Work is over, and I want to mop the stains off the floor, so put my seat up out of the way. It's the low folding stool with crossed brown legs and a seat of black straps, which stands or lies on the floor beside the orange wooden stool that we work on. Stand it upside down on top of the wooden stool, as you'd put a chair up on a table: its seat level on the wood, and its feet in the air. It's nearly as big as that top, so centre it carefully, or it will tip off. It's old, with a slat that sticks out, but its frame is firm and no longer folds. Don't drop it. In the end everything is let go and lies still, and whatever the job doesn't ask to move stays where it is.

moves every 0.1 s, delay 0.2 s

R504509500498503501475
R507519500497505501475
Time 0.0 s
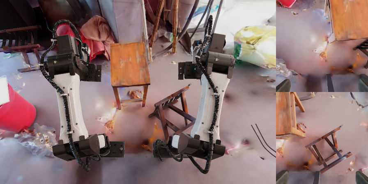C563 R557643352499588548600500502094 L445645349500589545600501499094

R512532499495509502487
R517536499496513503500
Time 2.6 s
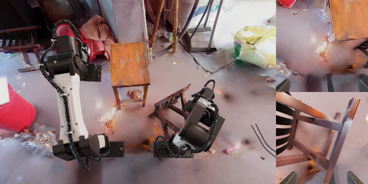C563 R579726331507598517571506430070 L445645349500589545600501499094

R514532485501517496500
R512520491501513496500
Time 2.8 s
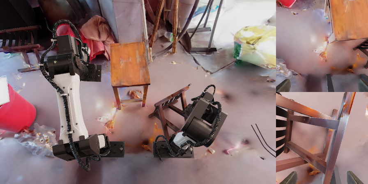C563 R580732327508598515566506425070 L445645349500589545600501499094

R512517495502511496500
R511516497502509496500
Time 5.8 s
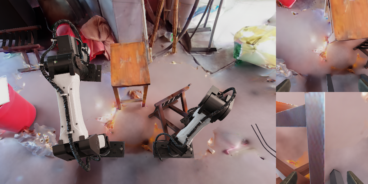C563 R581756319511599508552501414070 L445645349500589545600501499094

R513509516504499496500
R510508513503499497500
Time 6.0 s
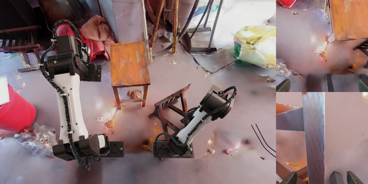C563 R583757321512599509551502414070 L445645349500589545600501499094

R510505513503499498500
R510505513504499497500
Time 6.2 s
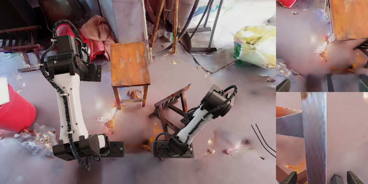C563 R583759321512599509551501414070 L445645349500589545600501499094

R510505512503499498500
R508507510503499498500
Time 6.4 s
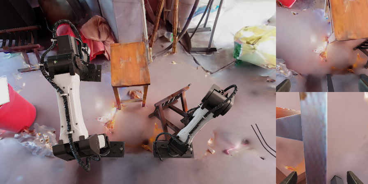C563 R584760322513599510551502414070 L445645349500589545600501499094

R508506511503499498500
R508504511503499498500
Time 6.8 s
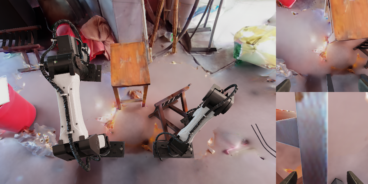C563 R584763322513599510551502414070 L445645349500589545600501499094

R507499509502499498500
R506499508
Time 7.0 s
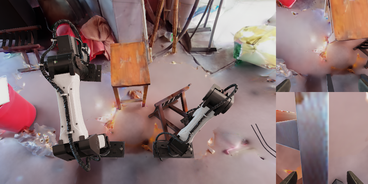C563 R585763322514599510551502414070 L445645349500589545600501499094

R506499508
R504499507
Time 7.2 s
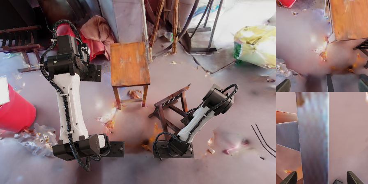C563 R585763323514598511551502414070 L445645349500589545600501499094

R502500504
hold
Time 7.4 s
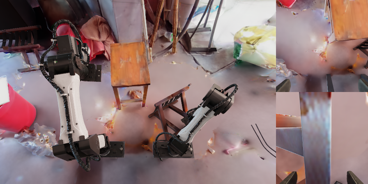C563 R586762324515598512551502414070 L445645349500589545600501499094

hold
hold
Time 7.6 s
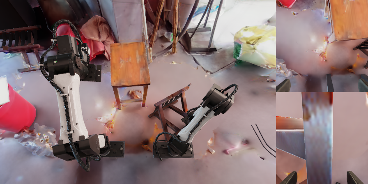C563 R586762324515598512551503414070 L445645349500589545600501499094

R500500501500499500460
R500500500500500500460
R500500500500500500460
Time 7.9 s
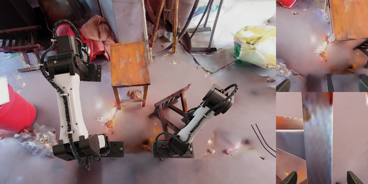C563 R586762324515598512551503414051 L445645349500589545600501499094

R500500500500500500469
R500500500500500500479
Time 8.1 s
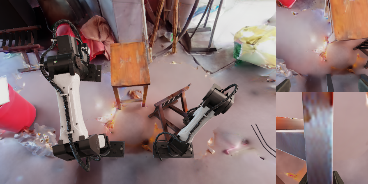C563 R586762324515598512551503414021 L445645349500589545600501499094

R499500500500500501481
R499500500500500501481
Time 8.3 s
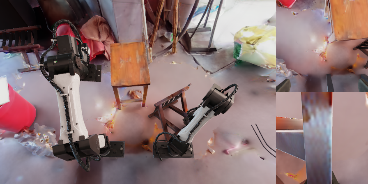C563 R587762324515598512551502414020 L445645349500589545600501499094

R499500500500500501481
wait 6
R501497506503500501490
R502493511505500500490
R504486521510500501490
R507479531515500501490
R513466541519499500490
R518453551523498500490
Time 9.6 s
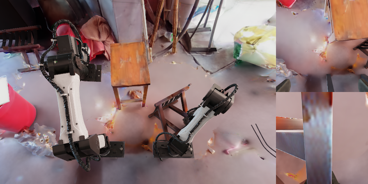C563 R586762324515598512551503414020 L445645349500589545600501499094

R532450552523497497490
R531458549522497497490
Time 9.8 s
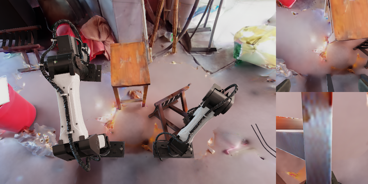C563 R587760325514598513552504414019 L445645349500589545600501499094

R538460550522496497490
R539460549522494496490
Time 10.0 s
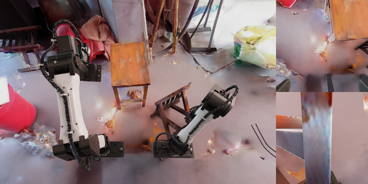C563 R591757326516598513552503415019 L445645349500589545600501499094

R541452553520488494490
R532454552521489494490
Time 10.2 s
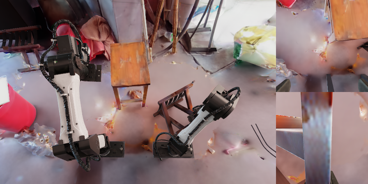C563 R595756327518597513553502415019 L445645349500589545600501499094

R534447558521485491490
R526452554522488493490
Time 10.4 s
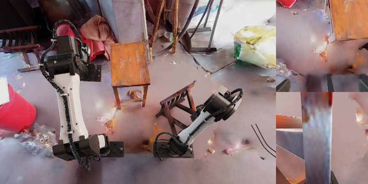C563 R600754329519597513556500417019 L445645349500589545600501499094

R519439558521485491490
R514443554521489492490
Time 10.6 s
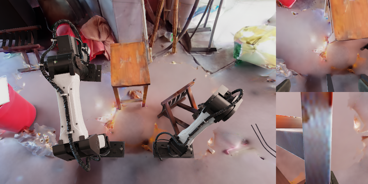C563 R602752331521597514561498421019 L445645349500589545600501499094

R512448550521492494490
R510439557522489491490
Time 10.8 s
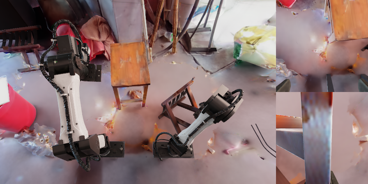C563 R603748331523596514564496424019 L445645349500589545600501499094

R509444555521491493490
R510447553522492494490
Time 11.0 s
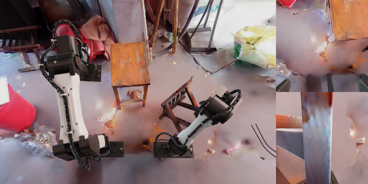C563 R603746333524596515566495425019 L445645349500589545600501499094

R519441556522490490490
R521445553523492491490
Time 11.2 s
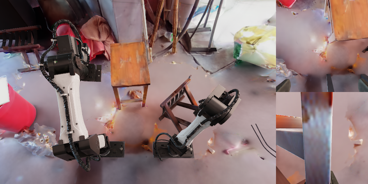C563 R602744334525596515570492429019 L445645349500589545600501499094

R520446552523493492490
R518450552524495493490
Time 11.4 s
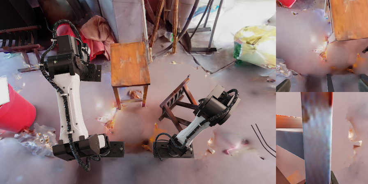C563 R603742334526595514572490431019 L445645349500589545600501499094

R523440556523491489490
R522441555523492490490
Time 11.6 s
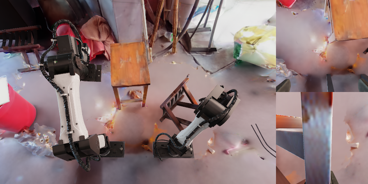C563 R604741335527595515573489432019 L445645349500589545600501499094

R521442554523493491490
R519447552524495493490
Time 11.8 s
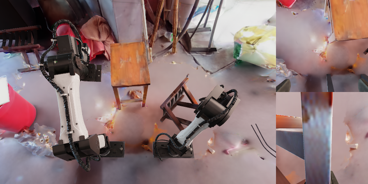C563 R604740336529595514575487435019 L445645349500589545600501499094

R517450550524496494490
R520439554523491489490
